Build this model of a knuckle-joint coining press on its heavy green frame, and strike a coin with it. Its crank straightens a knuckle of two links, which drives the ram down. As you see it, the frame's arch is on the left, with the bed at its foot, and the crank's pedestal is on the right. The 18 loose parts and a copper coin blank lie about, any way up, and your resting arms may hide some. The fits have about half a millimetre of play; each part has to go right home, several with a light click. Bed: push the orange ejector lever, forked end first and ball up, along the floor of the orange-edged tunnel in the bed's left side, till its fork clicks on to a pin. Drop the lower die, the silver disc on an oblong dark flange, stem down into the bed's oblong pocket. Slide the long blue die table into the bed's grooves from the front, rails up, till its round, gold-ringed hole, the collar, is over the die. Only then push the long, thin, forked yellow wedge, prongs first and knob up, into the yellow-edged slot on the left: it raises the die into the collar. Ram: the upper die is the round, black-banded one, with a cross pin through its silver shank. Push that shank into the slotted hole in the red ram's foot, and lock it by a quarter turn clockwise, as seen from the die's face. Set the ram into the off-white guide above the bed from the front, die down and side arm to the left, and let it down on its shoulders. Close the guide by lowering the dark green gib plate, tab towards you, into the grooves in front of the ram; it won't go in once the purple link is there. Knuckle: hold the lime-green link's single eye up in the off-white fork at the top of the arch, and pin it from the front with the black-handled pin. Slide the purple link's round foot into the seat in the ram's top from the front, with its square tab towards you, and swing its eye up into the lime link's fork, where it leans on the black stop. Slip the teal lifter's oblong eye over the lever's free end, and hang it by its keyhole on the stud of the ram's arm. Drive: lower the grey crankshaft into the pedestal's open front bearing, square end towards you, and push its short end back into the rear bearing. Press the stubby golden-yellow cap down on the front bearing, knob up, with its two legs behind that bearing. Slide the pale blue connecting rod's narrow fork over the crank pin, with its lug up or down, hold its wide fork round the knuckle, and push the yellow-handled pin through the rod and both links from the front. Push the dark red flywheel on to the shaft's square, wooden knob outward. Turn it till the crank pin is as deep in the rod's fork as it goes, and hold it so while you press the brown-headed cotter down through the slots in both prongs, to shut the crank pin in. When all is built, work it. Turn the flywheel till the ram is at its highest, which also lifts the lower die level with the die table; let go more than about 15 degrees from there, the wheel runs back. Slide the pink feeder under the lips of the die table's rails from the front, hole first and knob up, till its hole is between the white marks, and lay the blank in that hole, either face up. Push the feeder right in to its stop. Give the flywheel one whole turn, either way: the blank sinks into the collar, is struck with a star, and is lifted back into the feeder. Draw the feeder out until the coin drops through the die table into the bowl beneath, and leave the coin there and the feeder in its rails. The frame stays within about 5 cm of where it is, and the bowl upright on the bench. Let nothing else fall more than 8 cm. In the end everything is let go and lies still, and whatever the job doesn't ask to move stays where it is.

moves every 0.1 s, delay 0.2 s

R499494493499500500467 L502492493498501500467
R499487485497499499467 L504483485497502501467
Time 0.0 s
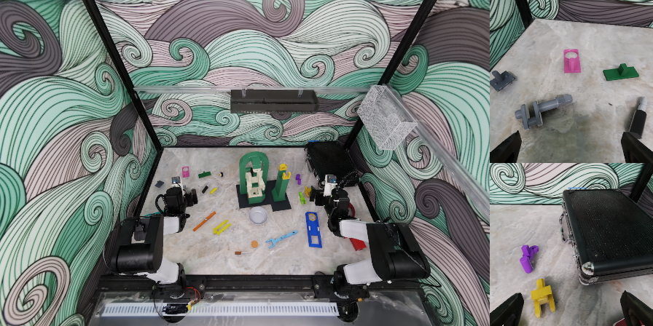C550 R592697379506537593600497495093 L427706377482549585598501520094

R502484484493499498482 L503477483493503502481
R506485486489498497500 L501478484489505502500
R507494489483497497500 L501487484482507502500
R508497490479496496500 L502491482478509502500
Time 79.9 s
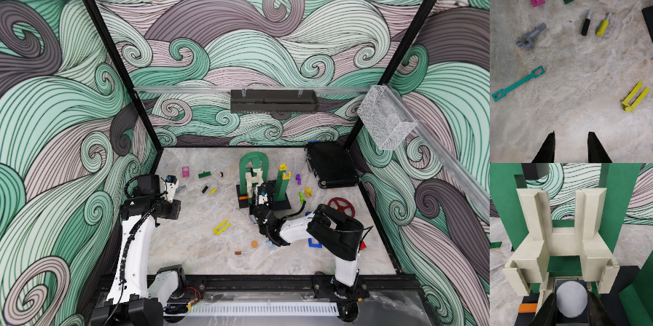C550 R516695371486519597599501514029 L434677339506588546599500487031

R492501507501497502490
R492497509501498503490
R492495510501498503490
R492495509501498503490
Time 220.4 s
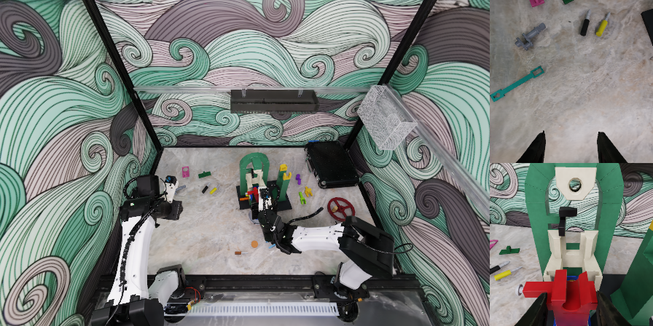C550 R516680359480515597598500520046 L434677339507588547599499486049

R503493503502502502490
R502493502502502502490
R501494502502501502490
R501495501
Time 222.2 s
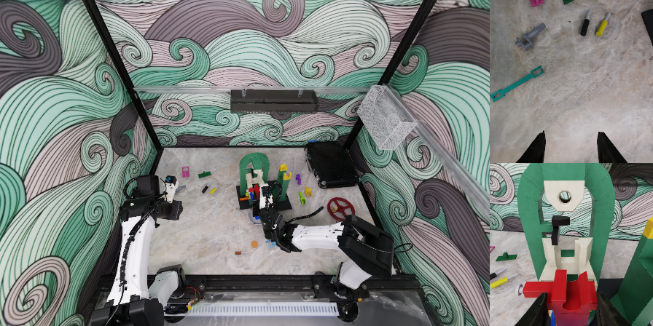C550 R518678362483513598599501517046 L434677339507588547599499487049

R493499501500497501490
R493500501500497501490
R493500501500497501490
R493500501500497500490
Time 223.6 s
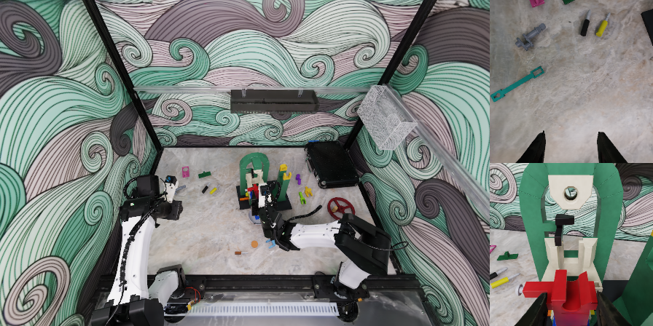C550 R516679363481513597598501519046 L434677339507588547599499487049

R499499504
R499499504
R499499504
R499499504
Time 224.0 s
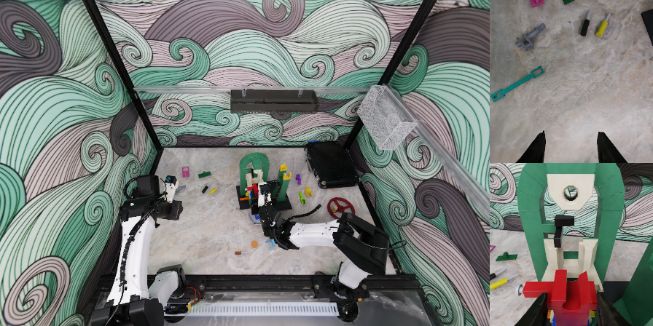C550 R516679364481513597598501519046 L434677339507588547599499487049

R499499503
hold
hold
hold
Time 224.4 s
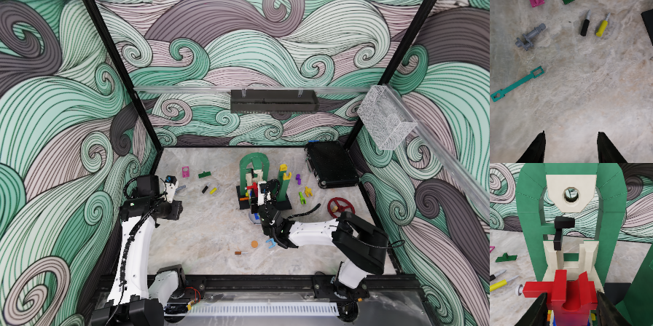C550 R516679365481513597598501519046 L434677339507588547599499487049

R499500503
R499500506
R499501509
R499501509
R499501509501500501490
R499500508
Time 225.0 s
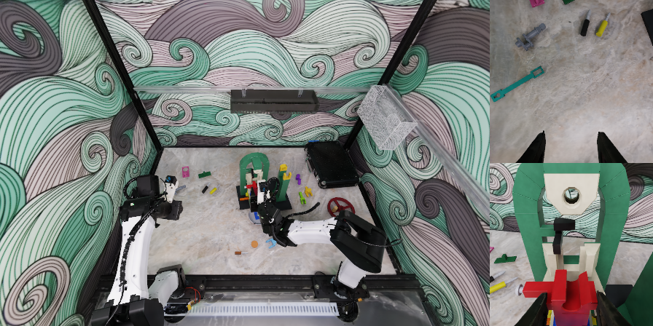C550 R515679368481513597598501519046 L434677339507588547599499487049

R499500508
R499499508
R498499509
R498500509
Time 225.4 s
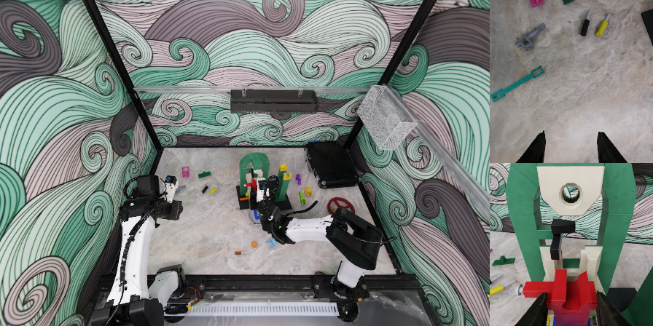C550 R515679370481512597598501519046 L434677339507588547599499487049

R499499507
R500499504
R501498501
hold
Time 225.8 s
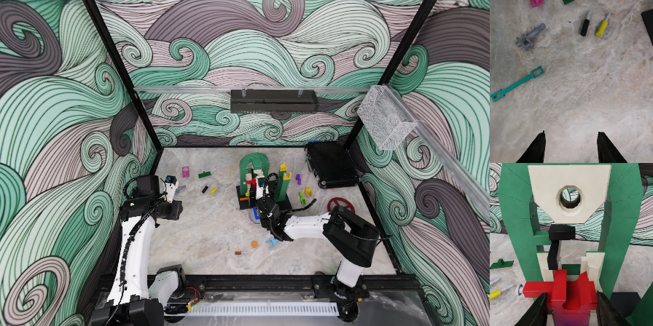C550 R514679373481512597598501519046 L434677339507588547599499487049

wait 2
R499499499
R498500497501499500490
R498501496
R498501496
R498502496
R498502496
R500504497
R501505499
R501507498
R500508498
R500508499
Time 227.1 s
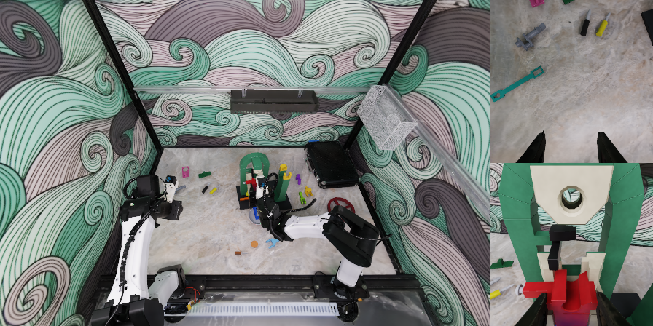C550 R514679372481511597598501519046 L434677339507588547599499487049

R500508499
R501509499
R501509500
R501510500
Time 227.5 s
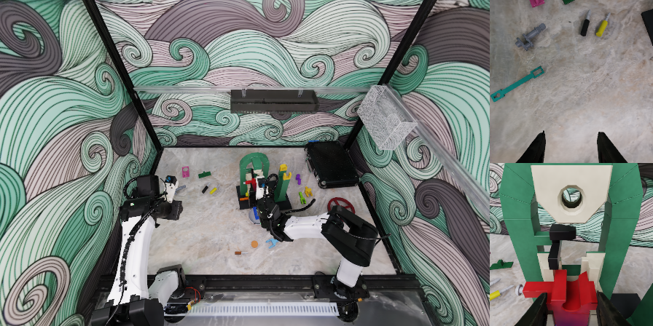C550 R514679372481511598598501519046 L434677339507588547599499487049

R501510500
R501511499
R501511499
R501511499
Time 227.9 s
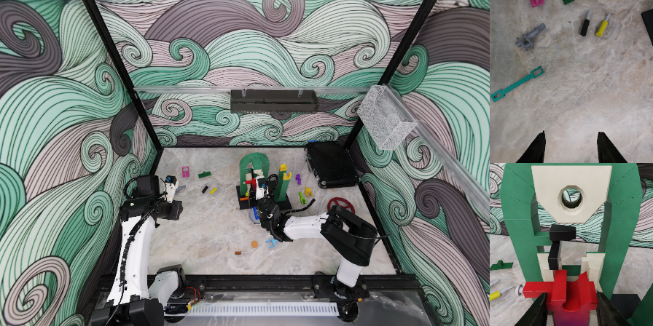C550 R514679372481510598598501519046 L434677339507588547599499487049

R501510499
R501511499
R501510500
R501510499
R501511499
R501511499
R501511499
R501510499
R501510499
R501510499
R501508499
R501506499
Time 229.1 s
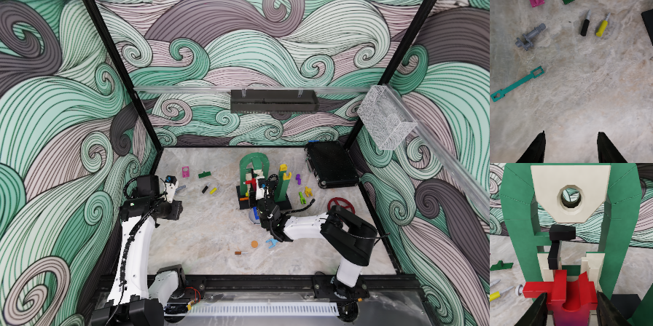C550 R514680372481509598598501519046 L434677339507588547599499487049

R499504498
R498502497499499499490
R498500498
R499498498500499499490
R499498498
R499498498
R499498498
R499498498
R499498498
R499498498
R499498498
R499498498
R499498498
R500498499
R500498499
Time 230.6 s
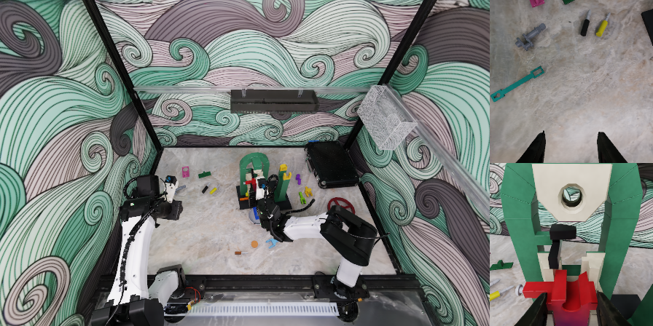C550 R514680372481510598598500519046 L434677339507588547599499487049

R500498499
R500498499
R501498500
R501498500
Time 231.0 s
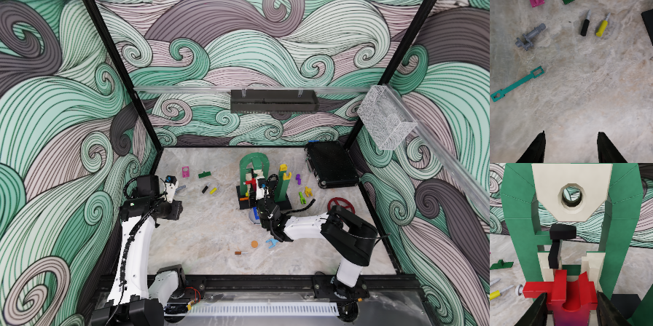C550 R514680372480510598598501520046 L434677339507588547599499487049

R501498500
R501498500
R500497500
R500498499
R500497499
R500498500
R500498500
R500499500
R500501500
R500502500
R500504500
R500505500
R500507500
R500508500
R500509500
R500510500
R500511500
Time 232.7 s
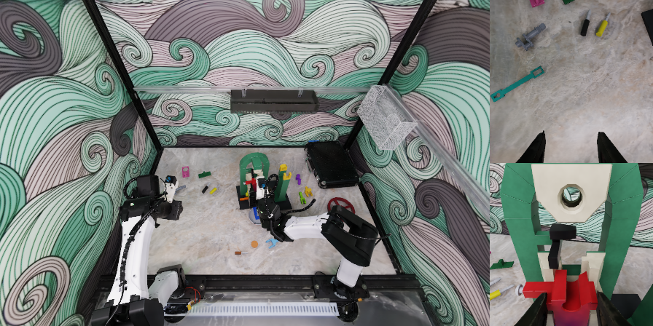C550 R514680372480510597598501520046 L434677339507588547599499487049

R500511500
R500513500
R500513500
R500513500
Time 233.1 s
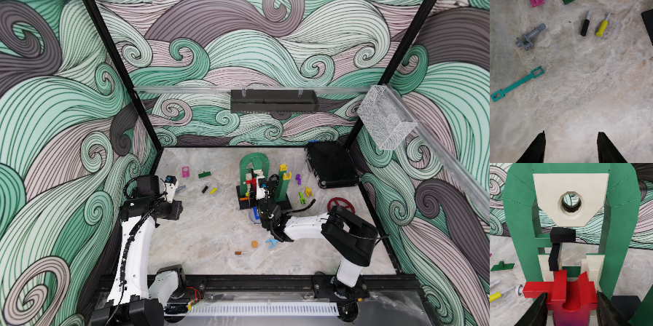C550 R514679372480509598598501520046 L434677339507588547599499487049

R500513500
R500512500
R500510500
R500506500
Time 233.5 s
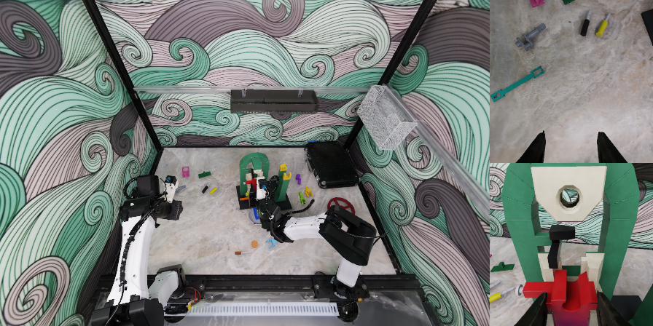C550 R514681372480508598598501520046 L434677339507588547599499487049

R500503500
R500503500
R500503500
R500503500
R500503500
R500503500
R500503500
R500502500
R500502500
R500502500
R500502500499500499514
R500502500499500499505
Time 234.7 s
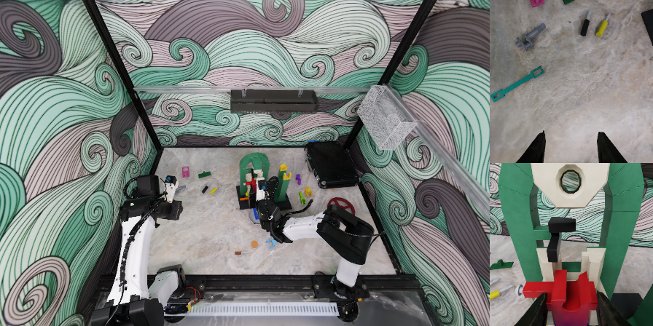C550 R514681372480509598598501520046 L434677339507588547599499487049

R500502500
R500502500
R500502500
R500502500
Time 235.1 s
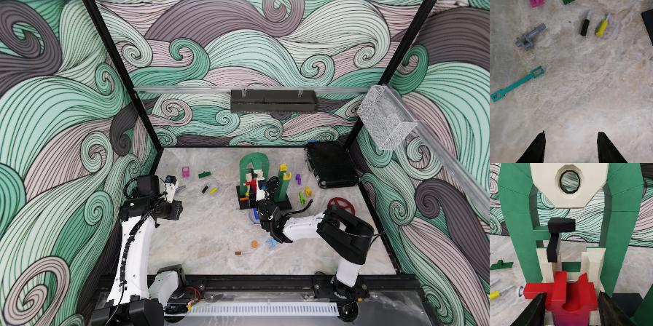C550 R514681372481509598598501519051 L434677339507588547599499487049

R500502500
R500502500
R500502500
R500502500
R500502500
R500502500
R501502499
R501502499
R501502499
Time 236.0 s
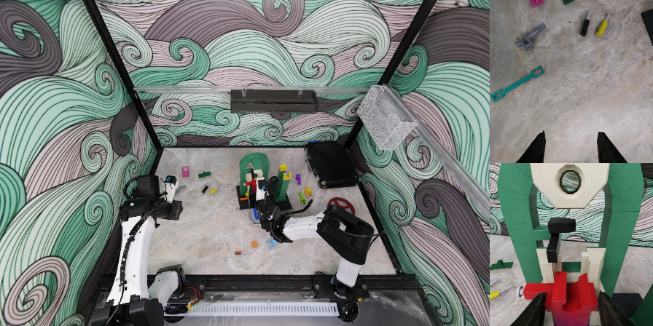C550 R514681372481509598598501519051 L434677339507588547599499487049

R501502499
R501502499
R500502499
R500502499
hold
R501502498 L501487503499503500493
R501502496 L501473506499506500493
R502501492 L502468520499513499495
R502501489 L505472529499518498500
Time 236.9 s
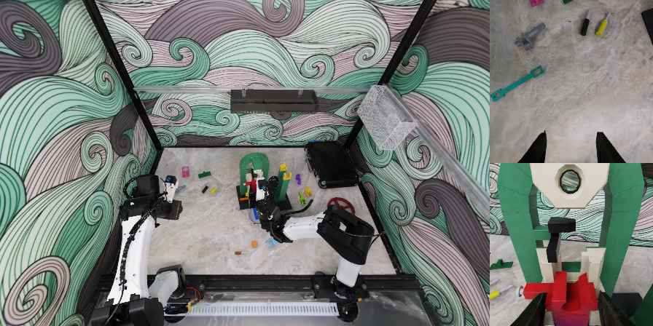C550 R514681372481509598598501519051 L434675340507589546599499485043

R502501489 L507486524498517498500
R503499489 L508495526498519497500
R504498488 L509495529499521497500
R504497489 L507493530500519497500
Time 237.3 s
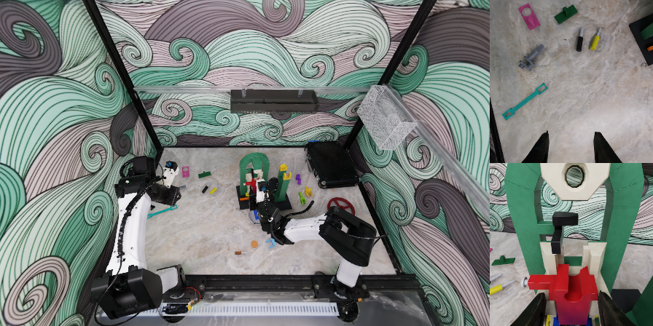C550 R514682370480510597598501521051 L434669350514589543596498472042

R505496488 L508497534501520496500
R505489488503502504500 L508500534502520496500
R504481489505502507500 L507500533502519496500
R510473487504502507500 L507504535503519495500
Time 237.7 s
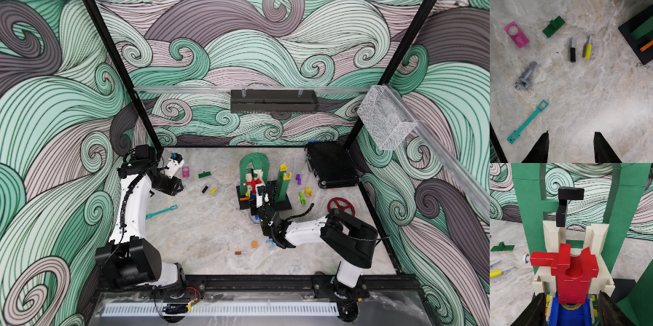C550 R515687366479516596597494522051 L434669362523589539589496455042

R517470485503502507500 L507505536503520494500
R520470485502503507500 L507505534503519494500
R526473491499503506500 L507509535504519494500
R531480497496502504500 L508512534504519494500
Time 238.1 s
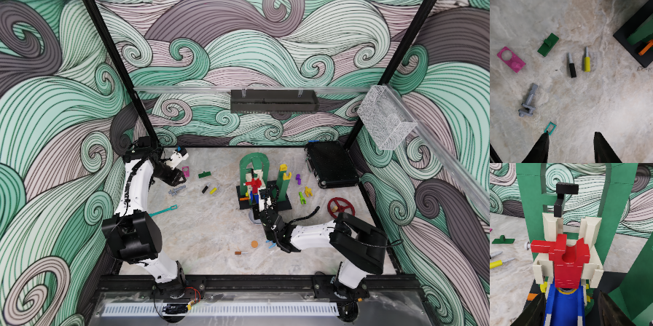C550 R519684361479517596597494523051 L434673375533588536580494441042

R534484501495502502500 L507513532504519493500
R536487503493501502500 L507517533505519493500
R534491503492500501500 L507520531505519492500
R533494501491499500500 L508521530505518492500
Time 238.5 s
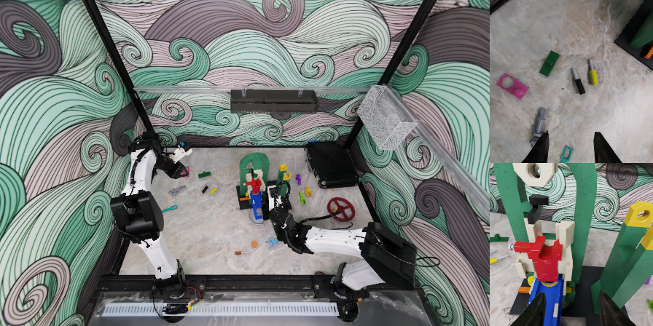C550 R529680359481524595598494521051 L434678387541585532569494428042

R534495500491499500500 L508523530506518492500
R535496499490499499500 L508525528506518491500
R536496499490499499500 L508526526506517491500
R537495498489498499500 L508528524506516491500
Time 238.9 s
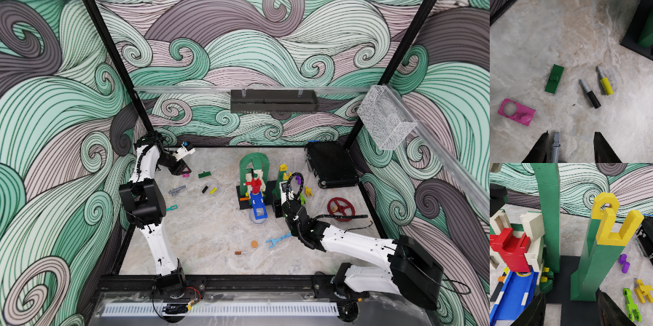C550 R542680360483536592598493520051 L435688398550582529557495418042

R537493498489498499500 L509530521506515491500
R536490498490497499500 L510529519506514491500
R533486497490496500500 L512527516506512491500
R533483496490496501500 L513525513506511492500
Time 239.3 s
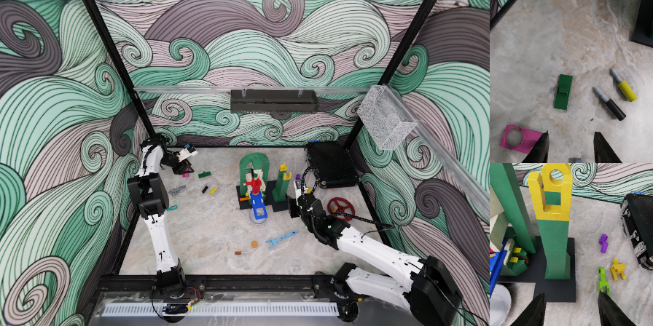C550 R558683358488552585598492518051 L435699406558577526545497411042

R533483495490496501500 L515523512505510492500
R519483497495495501500 L513514510505507493500
R518485495494495501500 L514512508503505494500
R522484493493495502500 L516512505502504495500
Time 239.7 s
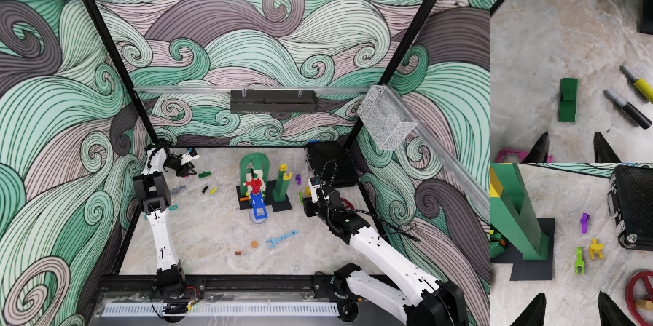C550 R572683356491565575599495516051 L436707410562574525538499407042

R529480494492497503500 L518515503501504495500
R533477494492498502500 L517515501500504495500
R530479494491496500500 L516514498498503495500
R526482495491496499500 L513510497498503495500
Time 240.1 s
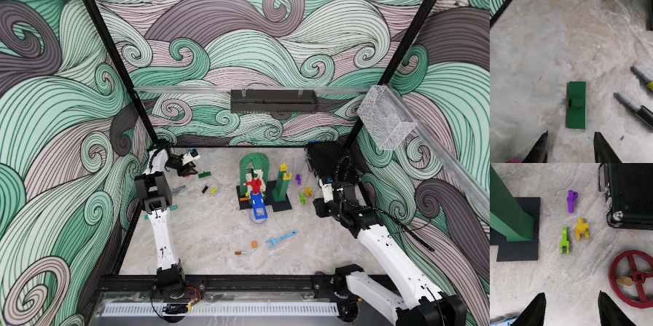C550 R582682351492576564599499514051 L438709412563573527536503407042

R522485493492495498500 L511507496497502495500
R517486492494495497500 L511507495497502495500
R515485494496495496500 L511507495497502495500
R512485498499496496500 L510507495497502495500
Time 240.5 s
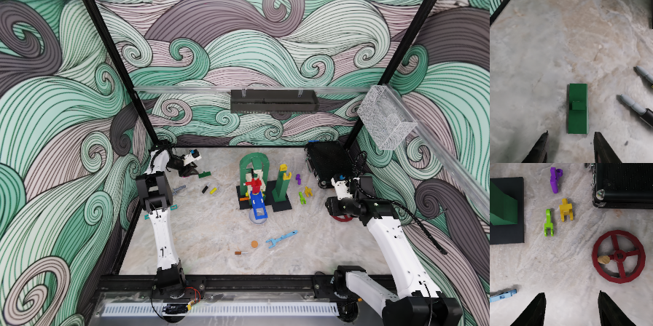C550 R591680347493585551599500513051 L438710413563573527536503407042

R508486500501496498500 L508505496498502497500
R505486501503497499500 L505502497
R504485502505498500500 L502499498
R503483504506498500500
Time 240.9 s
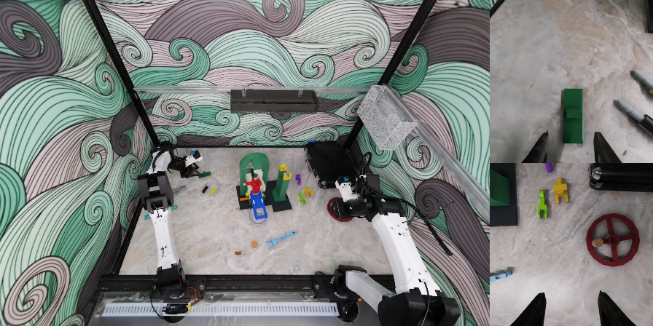C550 R594680342494590543599500514051 L441712412567571524534500406042

R504482505507499501500 L499498499
R504481505508499501500 L499498499
R503481506508499500500 L499498499
R502482509509498499500 L499498500
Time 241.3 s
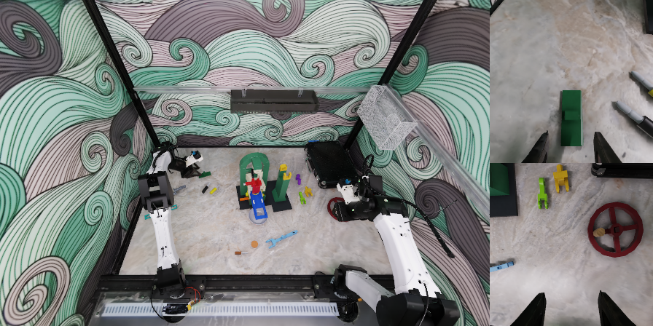C550 R595680339492591540599503513051 L441712412567570524534500406042

R502482512509497499500 L499498500
R502483514510498499500 L499498500
R502483515510498499500 L499498501
R502484516510498499500 L499498501
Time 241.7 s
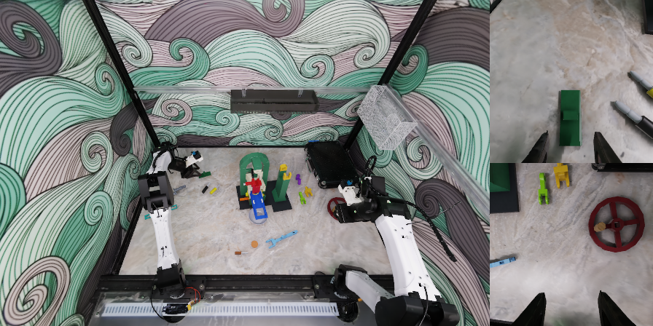C550 R595680337491592539599504513051 L441712411567570524534500406042

R503484516510498498500 L498499501
R503485515510499498500 L498498501
R502489512508499499500 L499499501
R501493508505499499500 L499498501
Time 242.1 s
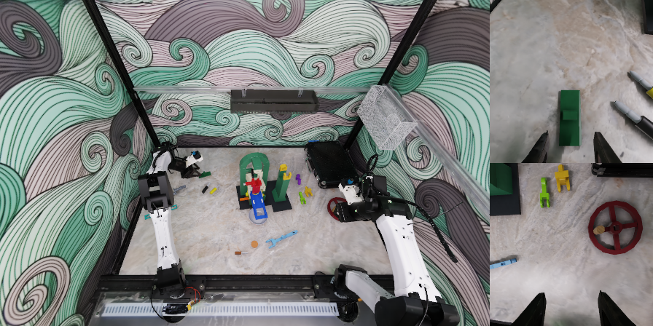C550 R595678339491590543599503515051 L441712411567570524534499406042

R501497505 L499499501
R501499503 L499498501
L499499501
L499499501
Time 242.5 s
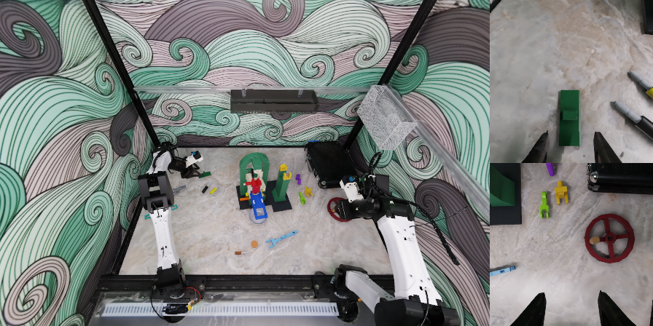C550 R596675341492588547599501516051 L441712411567570524534499406042

L499499501
L499499501
hold
hold
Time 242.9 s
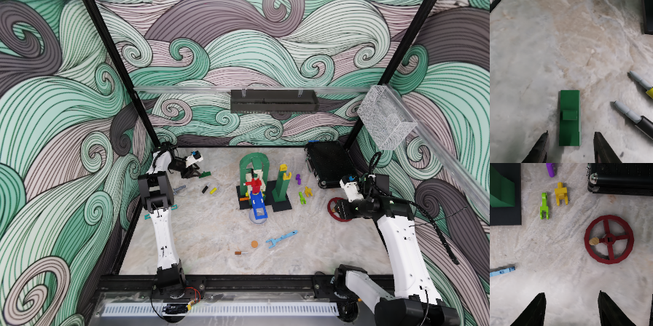C550 R596676342492588547599501516051 L441712411567570524534499406042

hold
L502502502
L504506503
L506509504
L508512503
L508513501
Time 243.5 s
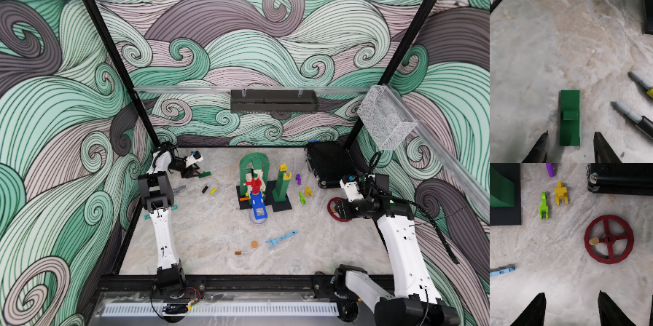C550 R596676342492588547599501516051 L441712412567570525534501406042

L509513501
L508513501
L507514500497499500500
L507515499497499500500
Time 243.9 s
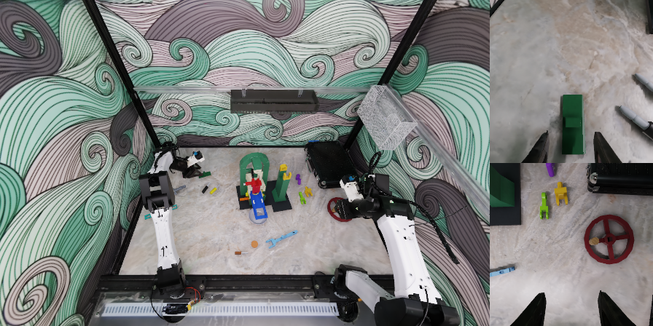C550 R596676342492588547599501516051 L443713413567570525533502406042

L507515500497499500500
L507515499497499500500
L506514500497499500500
L505514498496499500500
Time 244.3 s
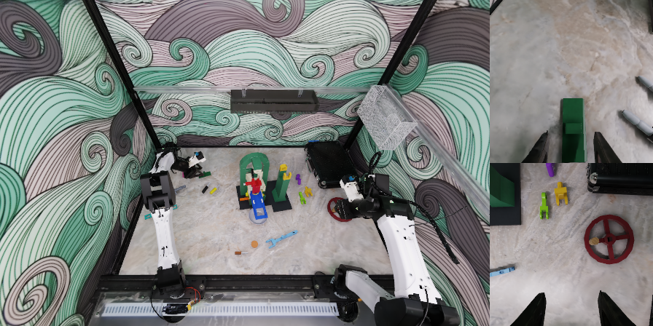C550 R596676342492588547599501516051 L444714414567570525533503406042

L504512498497499499500
L503512498496499499500
L503512498496499499500
L503512498496499499500
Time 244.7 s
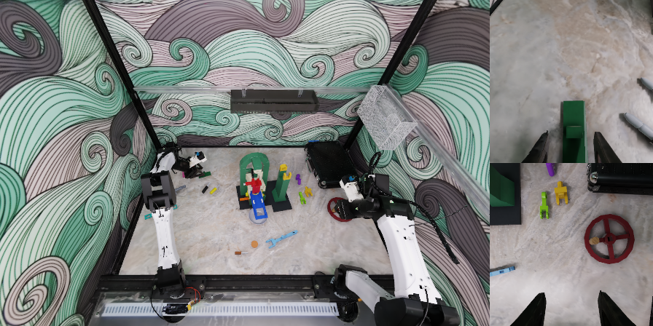C550 R596676341492588547599501516051 L445715414567570525533503406042

L503511498497499500500
L503510498
L502507498
L500505499
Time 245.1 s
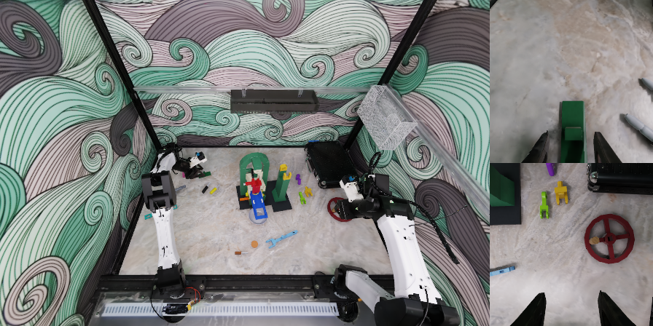C550 R596676341492588546599501516051 L445716413567570524534501406042

L499503500
L499502500
hold
hold
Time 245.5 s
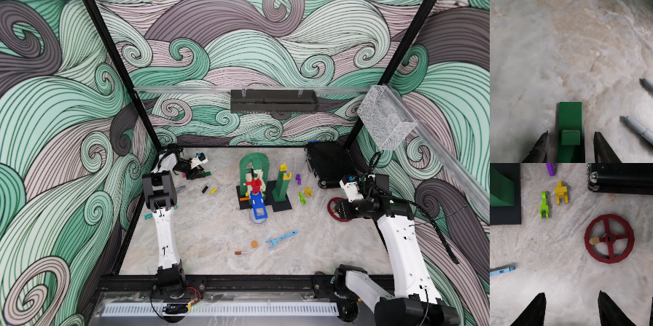C550 R596676341492588546599501516051 L446718413567571524534500406042

hold
hold
L500499500500500500460
L500499500500500500460
L500499500500500500479
